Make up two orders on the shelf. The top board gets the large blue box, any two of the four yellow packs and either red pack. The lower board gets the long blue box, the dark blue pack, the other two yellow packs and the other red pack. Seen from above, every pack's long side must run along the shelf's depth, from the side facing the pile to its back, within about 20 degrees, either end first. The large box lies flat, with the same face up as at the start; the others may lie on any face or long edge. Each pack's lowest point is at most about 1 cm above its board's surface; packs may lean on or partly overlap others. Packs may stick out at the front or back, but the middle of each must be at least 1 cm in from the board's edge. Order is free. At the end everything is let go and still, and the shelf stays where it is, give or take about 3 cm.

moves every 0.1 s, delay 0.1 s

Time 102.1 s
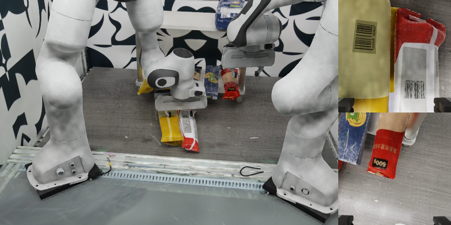C533 R567656561500600499599500512077e592536469 L503693547500599514599499511077e452550506

L499500500
hold
L499503500
L499505500
L492505499
L485505498
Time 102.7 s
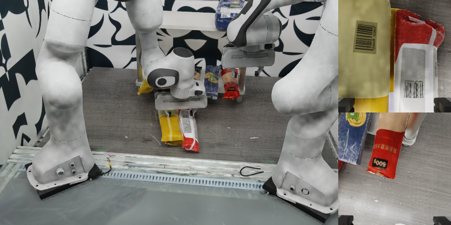C533 R567656561500600499599500512077e592536469 L503693547500599514599499511077e451550505

L476505497
L474504496
L479502497
L482498498
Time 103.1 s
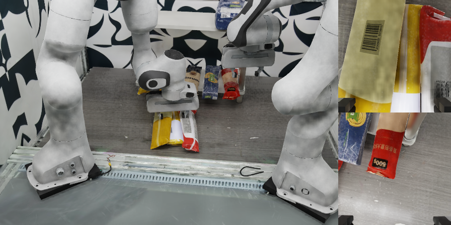C533 R567656561500600499599500512077e592536469 L494695546499599513599499512077e450549505

L488491500
L494486500
L516491491498501507500
L532502481495501514500
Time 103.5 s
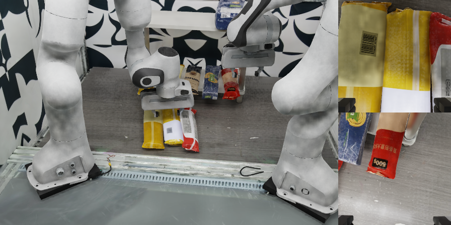C533 R567656561500600499599500512077e592536469 L491691545498599513599500511077e447547504

L546509475494501517500
L544510478495500517500
L537508481495500517500
L539506480495501516500
